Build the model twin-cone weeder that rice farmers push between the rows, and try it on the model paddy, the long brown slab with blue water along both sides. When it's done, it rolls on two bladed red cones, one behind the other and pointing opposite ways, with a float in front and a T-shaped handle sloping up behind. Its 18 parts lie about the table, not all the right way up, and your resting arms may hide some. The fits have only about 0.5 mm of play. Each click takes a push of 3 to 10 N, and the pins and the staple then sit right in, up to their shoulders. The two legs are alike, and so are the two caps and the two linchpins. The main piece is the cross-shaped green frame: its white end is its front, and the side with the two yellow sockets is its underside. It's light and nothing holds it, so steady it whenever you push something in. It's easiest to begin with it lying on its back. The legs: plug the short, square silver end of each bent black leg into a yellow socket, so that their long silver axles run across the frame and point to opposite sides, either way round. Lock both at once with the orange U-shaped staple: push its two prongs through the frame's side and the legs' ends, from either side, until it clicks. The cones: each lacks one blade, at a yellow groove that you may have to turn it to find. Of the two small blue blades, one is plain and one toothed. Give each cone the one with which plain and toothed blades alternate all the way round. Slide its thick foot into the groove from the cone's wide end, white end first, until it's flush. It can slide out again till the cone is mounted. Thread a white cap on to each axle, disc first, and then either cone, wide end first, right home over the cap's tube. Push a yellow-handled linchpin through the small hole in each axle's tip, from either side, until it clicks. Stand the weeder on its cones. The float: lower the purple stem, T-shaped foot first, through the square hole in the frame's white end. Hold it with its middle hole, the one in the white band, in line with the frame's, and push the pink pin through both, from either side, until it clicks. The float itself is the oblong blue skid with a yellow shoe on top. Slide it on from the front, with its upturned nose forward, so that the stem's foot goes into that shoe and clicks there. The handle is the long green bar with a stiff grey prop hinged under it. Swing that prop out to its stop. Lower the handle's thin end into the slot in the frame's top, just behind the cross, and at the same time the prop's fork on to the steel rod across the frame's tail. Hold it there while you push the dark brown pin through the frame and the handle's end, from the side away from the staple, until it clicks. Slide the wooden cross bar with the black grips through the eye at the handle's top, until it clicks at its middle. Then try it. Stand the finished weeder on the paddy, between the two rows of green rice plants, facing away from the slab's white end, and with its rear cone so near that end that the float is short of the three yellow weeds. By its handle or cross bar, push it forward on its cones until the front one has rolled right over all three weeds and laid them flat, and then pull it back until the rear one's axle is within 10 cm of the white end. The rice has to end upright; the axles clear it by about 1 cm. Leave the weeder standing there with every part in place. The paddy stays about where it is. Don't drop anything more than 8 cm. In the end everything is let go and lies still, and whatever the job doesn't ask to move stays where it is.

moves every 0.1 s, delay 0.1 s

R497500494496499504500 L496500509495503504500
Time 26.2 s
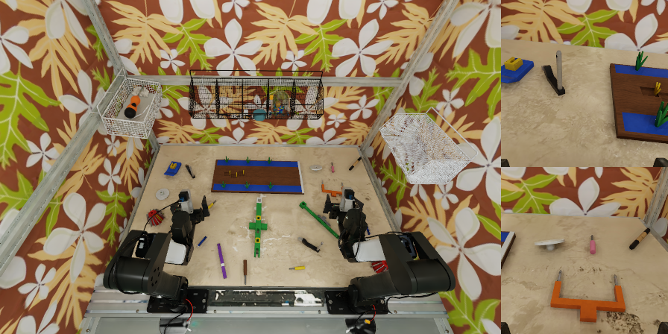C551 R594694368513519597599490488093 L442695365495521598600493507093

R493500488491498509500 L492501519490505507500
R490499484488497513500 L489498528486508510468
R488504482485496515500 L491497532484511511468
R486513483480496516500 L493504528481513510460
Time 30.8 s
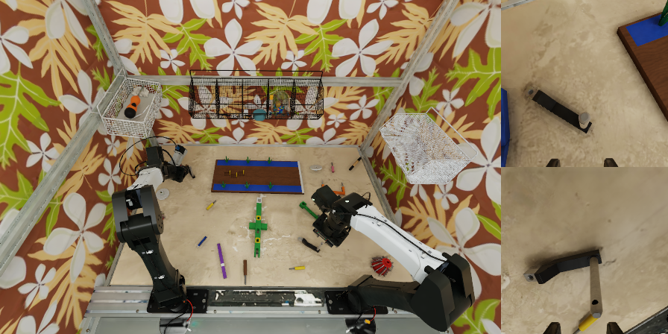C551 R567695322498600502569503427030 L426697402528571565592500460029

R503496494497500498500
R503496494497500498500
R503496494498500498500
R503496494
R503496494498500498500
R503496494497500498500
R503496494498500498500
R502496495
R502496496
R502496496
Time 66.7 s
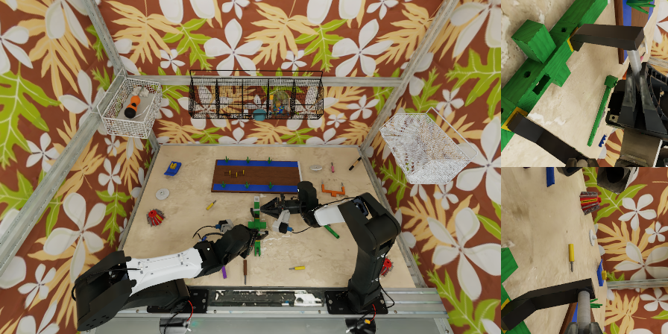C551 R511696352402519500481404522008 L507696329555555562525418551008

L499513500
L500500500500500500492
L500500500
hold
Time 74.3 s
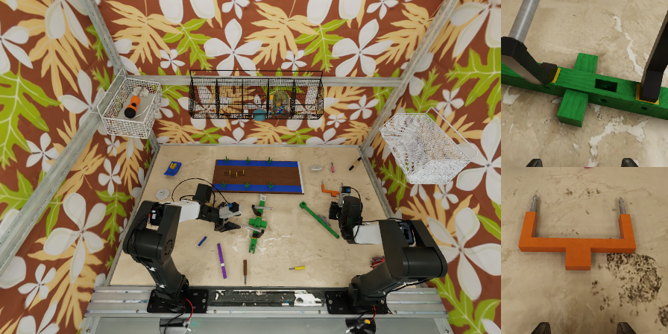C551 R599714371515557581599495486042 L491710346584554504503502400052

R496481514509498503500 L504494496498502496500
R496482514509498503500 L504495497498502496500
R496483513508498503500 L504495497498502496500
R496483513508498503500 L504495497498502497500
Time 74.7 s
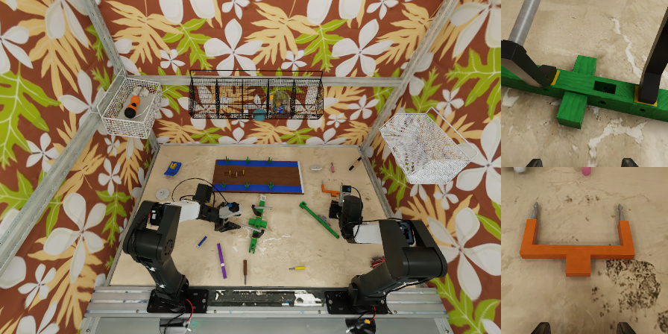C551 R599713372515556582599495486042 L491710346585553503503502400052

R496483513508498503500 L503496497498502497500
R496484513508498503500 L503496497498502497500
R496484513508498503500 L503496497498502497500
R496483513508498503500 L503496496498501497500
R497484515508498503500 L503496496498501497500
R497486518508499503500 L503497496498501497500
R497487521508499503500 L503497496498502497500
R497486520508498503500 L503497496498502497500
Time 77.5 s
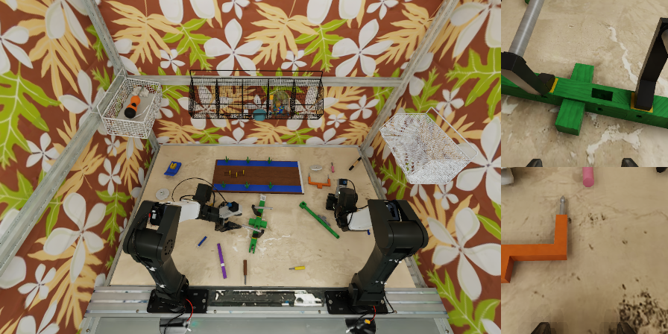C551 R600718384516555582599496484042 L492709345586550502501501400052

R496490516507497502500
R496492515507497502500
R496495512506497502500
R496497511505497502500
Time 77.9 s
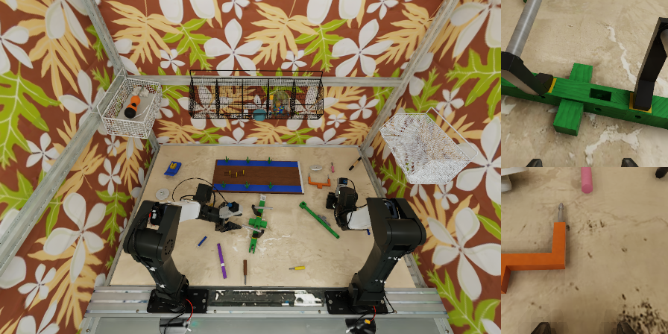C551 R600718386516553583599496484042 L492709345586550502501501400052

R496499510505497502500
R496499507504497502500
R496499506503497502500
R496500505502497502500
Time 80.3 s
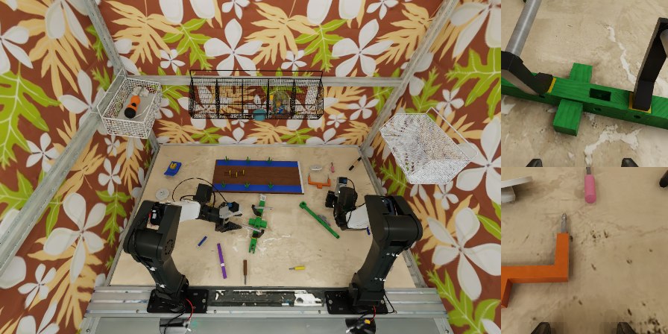C551 R600718388514551585599498485042 L492709345586550501501501400052

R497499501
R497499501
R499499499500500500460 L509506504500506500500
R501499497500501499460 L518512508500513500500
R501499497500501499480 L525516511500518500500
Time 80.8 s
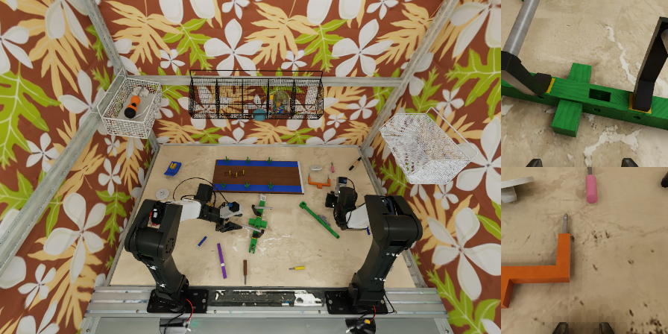C551 R600718388514551585599498485000 L494711346586550497497498400052

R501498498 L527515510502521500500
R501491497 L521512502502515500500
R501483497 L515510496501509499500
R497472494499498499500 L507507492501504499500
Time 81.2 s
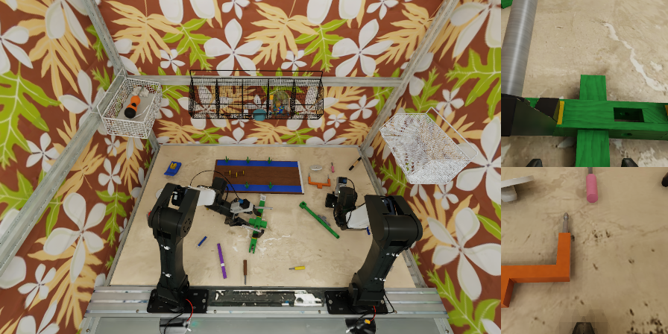C551 R600718388514552584599498485000 L503716349585551483481500402052

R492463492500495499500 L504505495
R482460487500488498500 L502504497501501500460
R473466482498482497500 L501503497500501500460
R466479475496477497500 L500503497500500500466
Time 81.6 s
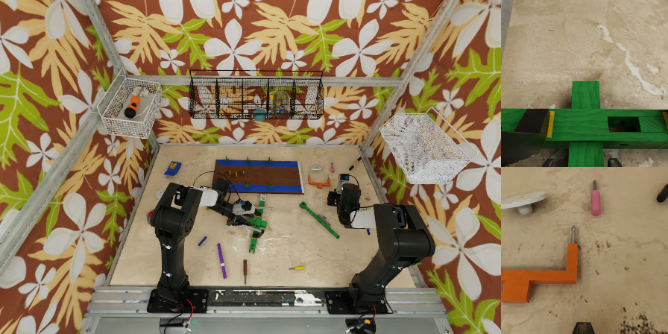C551 R597708385509552585600497492000 L504716349585550482479500402022

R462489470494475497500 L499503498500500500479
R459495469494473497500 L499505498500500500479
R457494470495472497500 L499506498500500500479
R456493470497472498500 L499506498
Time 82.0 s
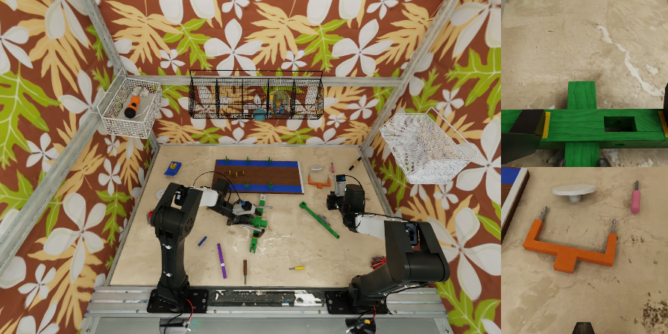C551 R588705377491558581599495514000 L504716349585550482479500402022

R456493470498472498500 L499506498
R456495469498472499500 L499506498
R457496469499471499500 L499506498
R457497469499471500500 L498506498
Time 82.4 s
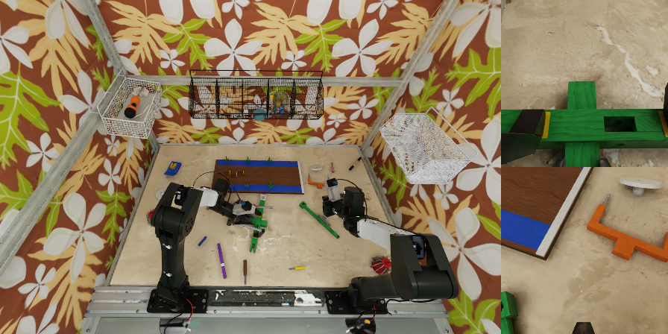C551 R576704369470561573591496541000 L504716349585549482479501402022

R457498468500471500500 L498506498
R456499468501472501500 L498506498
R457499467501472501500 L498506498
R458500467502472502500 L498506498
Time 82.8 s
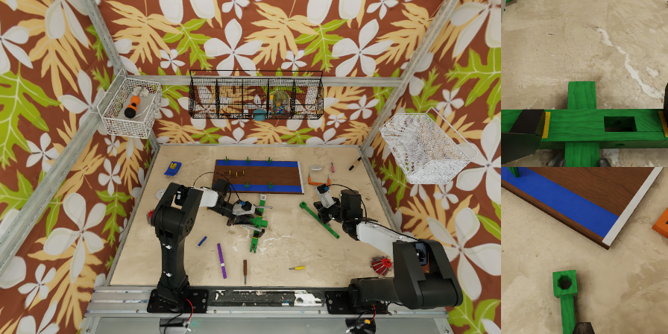C551 R565706361452563562578498562000 L504716349586549482479501402022

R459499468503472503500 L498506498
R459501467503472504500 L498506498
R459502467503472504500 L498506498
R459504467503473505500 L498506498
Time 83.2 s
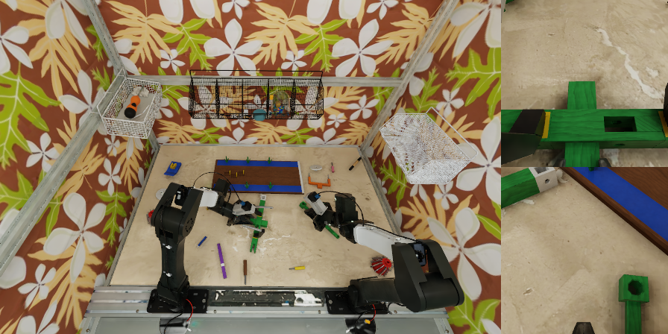C551 R554707353437561548561499580000 L504716349586548482479501402022

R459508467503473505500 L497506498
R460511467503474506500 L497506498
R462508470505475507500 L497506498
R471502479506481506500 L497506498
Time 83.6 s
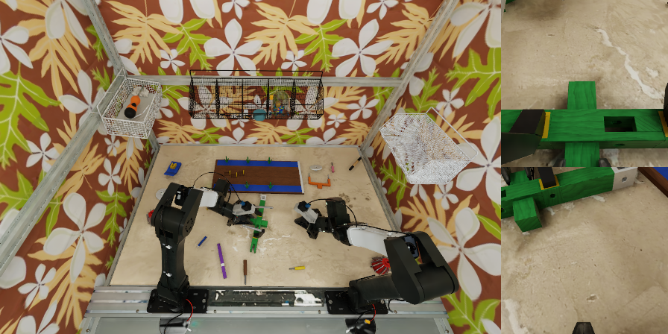C551 R545713344427560533543503590000 L504716349586548482479501402022

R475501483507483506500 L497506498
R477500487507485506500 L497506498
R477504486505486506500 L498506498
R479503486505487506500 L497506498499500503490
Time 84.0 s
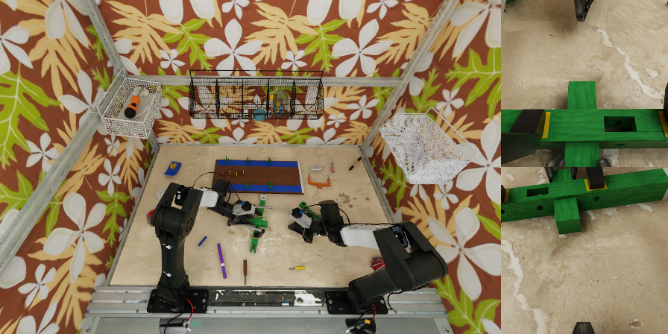C551 R540716341422557524531503595000 L504716349586548482479501402022

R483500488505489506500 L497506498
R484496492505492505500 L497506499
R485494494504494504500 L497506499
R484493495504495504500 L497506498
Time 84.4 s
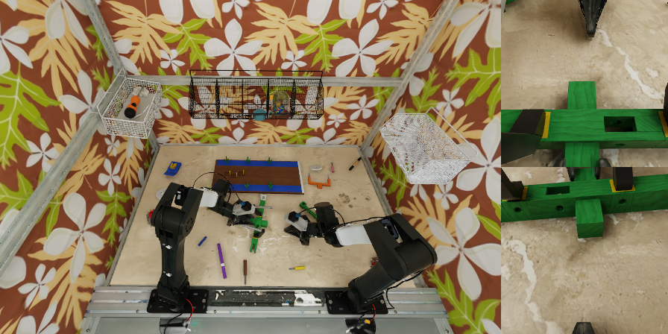C551 R536717339419555520525502597000 L504716349586548482479501402022

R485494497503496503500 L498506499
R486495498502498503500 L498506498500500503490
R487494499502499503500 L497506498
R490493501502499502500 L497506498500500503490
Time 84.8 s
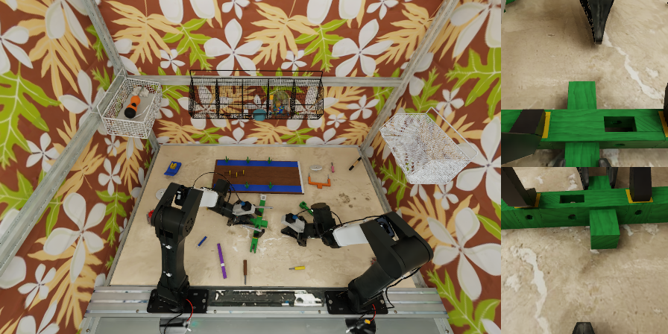C551 R533717338418554518522502597000 L504716349586548482479501402022

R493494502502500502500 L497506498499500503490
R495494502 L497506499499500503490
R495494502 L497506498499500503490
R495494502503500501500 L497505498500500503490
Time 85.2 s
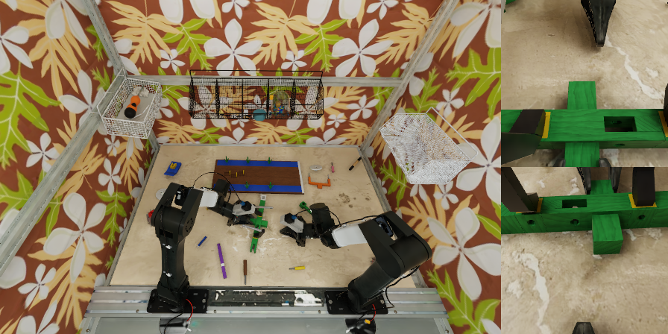C551 R532717338417554518522502597000 L504716349586548482479501402022

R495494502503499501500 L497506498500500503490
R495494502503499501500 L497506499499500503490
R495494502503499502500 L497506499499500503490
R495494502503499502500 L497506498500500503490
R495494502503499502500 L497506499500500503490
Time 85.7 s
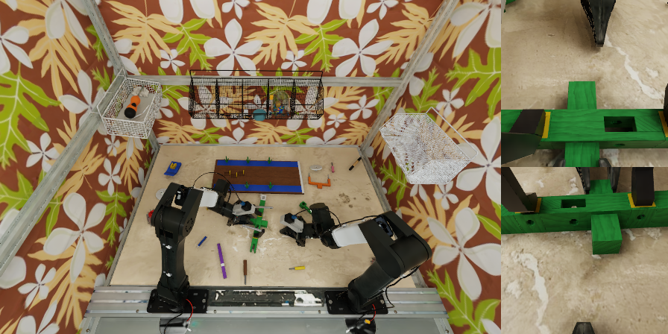C551 R532718338418554518523502597000 L504716349586548482479501402022

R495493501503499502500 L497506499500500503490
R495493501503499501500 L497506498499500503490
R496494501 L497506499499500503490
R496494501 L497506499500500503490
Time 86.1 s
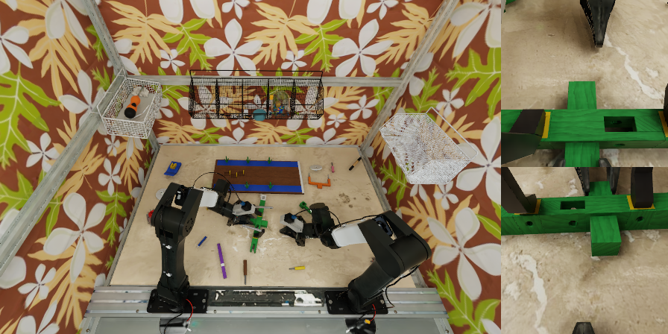C551 R532717338417553518522501598000 L504716349586548482479501402022

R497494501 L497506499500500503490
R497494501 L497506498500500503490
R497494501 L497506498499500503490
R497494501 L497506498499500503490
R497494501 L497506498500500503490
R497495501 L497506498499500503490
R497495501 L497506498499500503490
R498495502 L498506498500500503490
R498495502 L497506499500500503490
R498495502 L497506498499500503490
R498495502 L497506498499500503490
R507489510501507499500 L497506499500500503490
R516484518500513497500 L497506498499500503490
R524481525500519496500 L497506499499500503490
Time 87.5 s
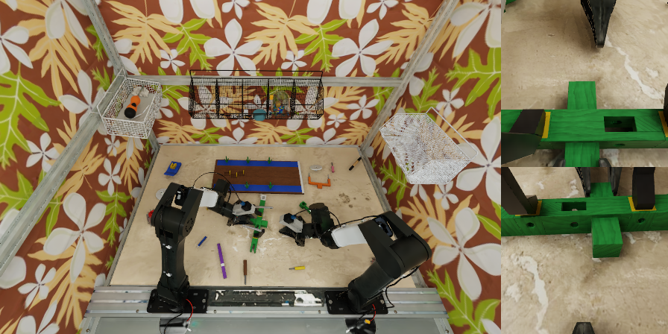C551 R533714340419554523527500596000 L504716349586548482479501402022

R529484528499522495500 L497506499500500503490
R532491528497524495540 L497506499500500503490
R532494526496525495540 L497506499500500503490
R532494527496526496527 L497506499499500503490
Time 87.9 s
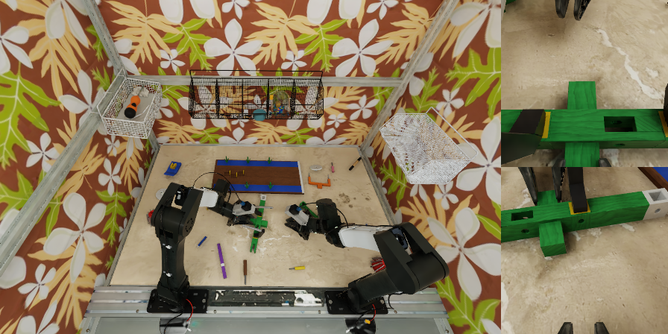C551 R540711347427557537544498590040 L504716349586548482479501402022

R532492529497526497500 L497506499500500503490
R533491530499527497500 L497506499500500503490
R534491530499527498500 L497506499500500503490
R534491530500527498500 L497506499499500503490
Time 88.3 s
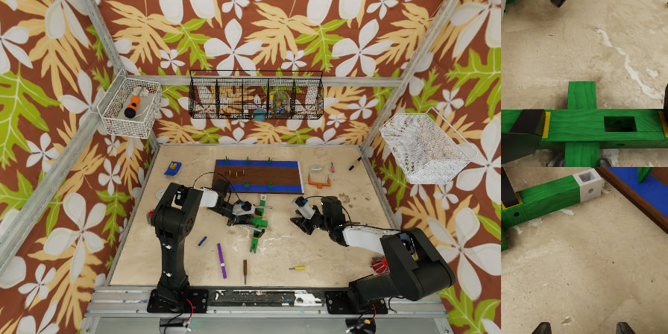C551 R549710355440561552564498577041 L504716349586548482479501402022

R534490531501527499500 L497506498499500503490
R534490531502527500500 L497506498499500503490
R534490531503528500500 L497506499500500503490
R535490533504528501500 L498506498499500503490
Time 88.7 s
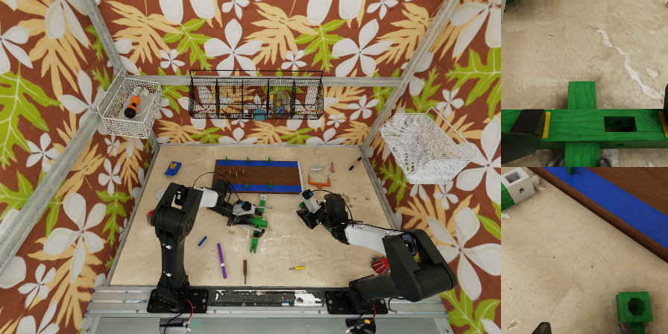C551 R557710362455563564581497559041 L504716349586548482479501402022

R535489534505528501500 L497506499499500503490
R536491535506529502500 L497506498499500503490
R535491534506529502500 L497506499500500503490
R536492534507529503500 L497506499500500503490
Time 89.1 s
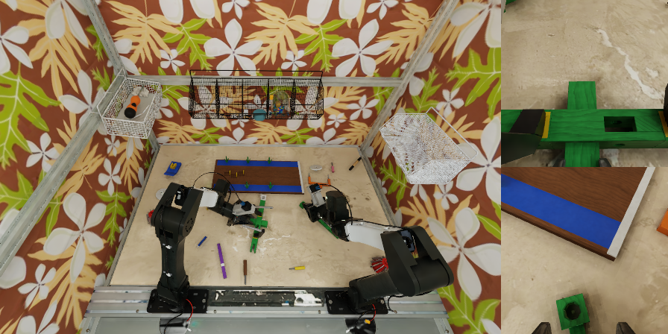C551 R566709370473562574593496538041 L504716349586548482479501402022

R536491535508529503500 L497506498499500503490
R536491533509528503500 L497506498499500503490
R532491529509525503500 L497506498499500503490
R529490525509522502500 L497506499500500503490
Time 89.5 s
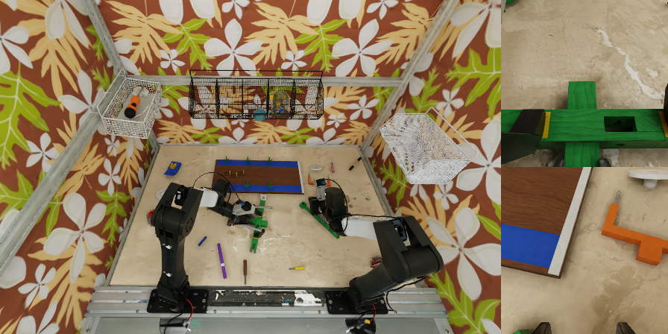C551 R574710377490559580599496515041 L504716349586548482479501402022

R522489519508516502500 L497506499499500503490
R519490517508514502500 L497506498499500503490
R517492515507512502500 L497506499500500503490
R517494515507512501500 L497506499500500503490
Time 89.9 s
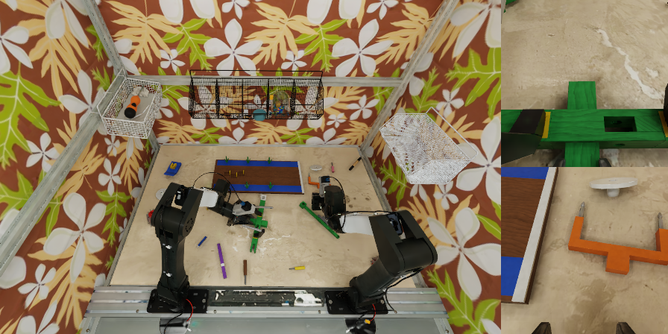C551 R578710381499556583600497503041 L504716349586548482479501402022

R516495514506511501500 L498506499500500503490
R516494514507511501500 L497506499499500503490
R516493513507510502500 L497506498499500503490
R516493513506510502500 L497506498499500503490
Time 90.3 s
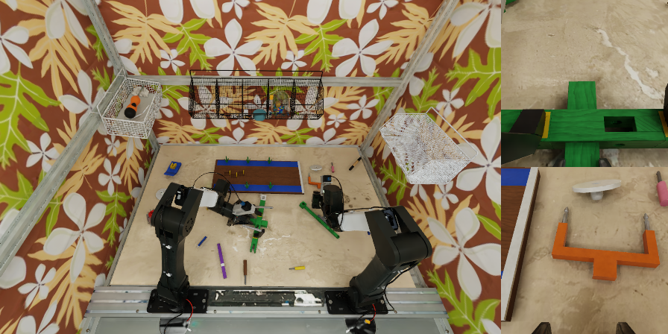C551 R580711383505555584600497496041 L504716349586548482479501402022

R513493511506509501500 L498506498500500503490
R510492510505507501500 L497506499499500503490
R508493507505505500500 L497506499500500503490
R507493506504504500500 L497506499499500503490
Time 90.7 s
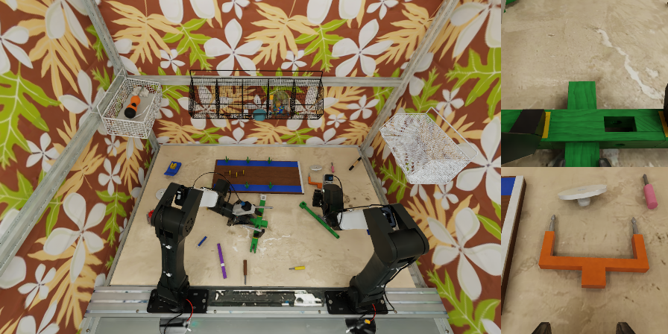C551 R582711385508553584600498491041 L504716349586548482479501402022

R507494505504504500500 L497506499499500503490
R506494505503504500500 L497506498499500503490
R506494505503504500500 L498506499500500503490
R506495505503503500500 L497506499500500503490
